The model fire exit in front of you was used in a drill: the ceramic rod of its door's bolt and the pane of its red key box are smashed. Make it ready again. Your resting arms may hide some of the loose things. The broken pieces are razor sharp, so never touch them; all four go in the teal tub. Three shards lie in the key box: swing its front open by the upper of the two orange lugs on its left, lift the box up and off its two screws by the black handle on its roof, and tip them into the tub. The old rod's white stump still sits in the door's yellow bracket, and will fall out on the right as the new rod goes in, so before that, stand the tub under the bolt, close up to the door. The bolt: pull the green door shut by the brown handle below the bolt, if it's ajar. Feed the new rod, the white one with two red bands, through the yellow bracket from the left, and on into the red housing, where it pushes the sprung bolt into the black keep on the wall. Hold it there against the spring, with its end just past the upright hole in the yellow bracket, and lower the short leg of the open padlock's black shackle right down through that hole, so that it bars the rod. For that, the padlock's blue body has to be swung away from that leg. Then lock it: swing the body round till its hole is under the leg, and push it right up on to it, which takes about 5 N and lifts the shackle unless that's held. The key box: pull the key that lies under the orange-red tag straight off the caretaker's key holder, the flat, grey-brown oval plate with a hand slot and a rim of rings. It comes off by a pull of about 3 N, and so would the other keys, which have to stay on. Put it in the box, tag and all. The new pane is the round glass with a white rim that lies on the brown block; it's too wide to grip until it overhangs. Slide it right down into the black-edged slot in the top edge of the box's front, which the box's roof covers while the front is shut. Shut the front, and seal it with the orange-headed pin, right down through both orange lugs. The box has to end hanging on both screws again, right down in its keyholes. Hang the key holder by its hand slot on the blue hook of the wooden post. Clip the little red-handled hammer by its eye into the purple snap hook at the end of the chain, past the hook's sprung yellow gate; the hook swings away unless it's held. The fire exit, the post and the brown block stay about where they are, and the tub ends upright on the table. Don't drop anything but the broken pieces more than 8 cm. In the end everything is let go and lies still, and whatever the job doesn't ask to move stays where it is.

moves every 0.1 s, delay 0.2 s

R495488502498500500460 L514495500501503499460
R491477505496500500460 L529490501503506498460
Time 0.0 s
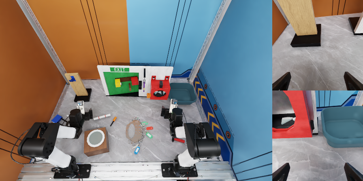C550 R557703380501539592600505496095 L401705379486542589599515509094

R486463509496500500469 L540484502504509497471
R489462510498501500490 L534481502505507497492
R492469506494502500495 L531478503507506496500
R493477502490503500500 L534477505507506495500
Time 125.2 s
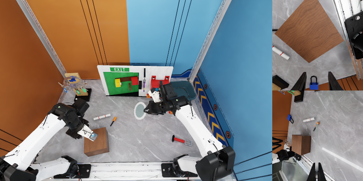C550 R512663350437573527577560522004 L423681321500600500454500411039

R534480516507509486497
R530484514506508487497
R532482516507509487497
R533482518507509486497
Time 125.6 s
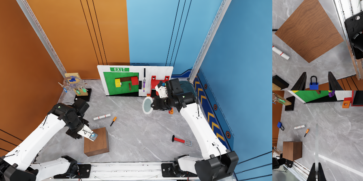C550 R523656355451577541587545519004 L423681321500600500454500411039

R531483517506509487497
R532481520507509487497
R533484521507510486497
R531487520506509487497
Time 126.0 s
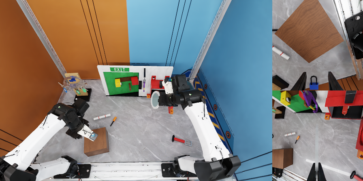C550 R531650359463578551593534515004 L423681321500600500454500411039

R532485522507510487497
R534482523508510486497
R531482523507510487497
R531482523508510488497
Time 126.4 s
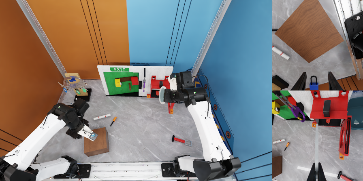C550 R543645364481577561598519507004 L423681321500600500454500411039

R528484522507509489497
R526485521507508490497
R522484521507507491497
R515486519507505493497
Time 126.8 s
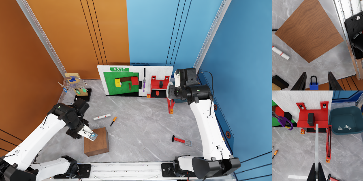C550 R551642367494576565600508500004 L423681321500600500454500411039

R510492519505504496497
R507498518504503497497
R506501518503503498497
R505504517502503499497
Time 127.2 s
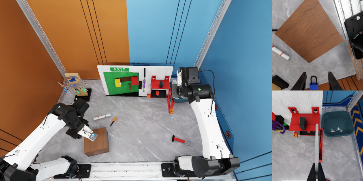C550 R554641368500574567600502498004 L423681321500600500454500411039

R504507516501503499497
R504510516
R504510516500503500497
R503507515
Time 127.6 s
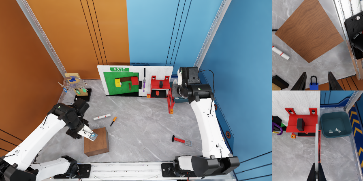C550 R555642369501575567600501497004 L423681321500600500454500411039

R502504515
R501503514
R501502513
R501503513
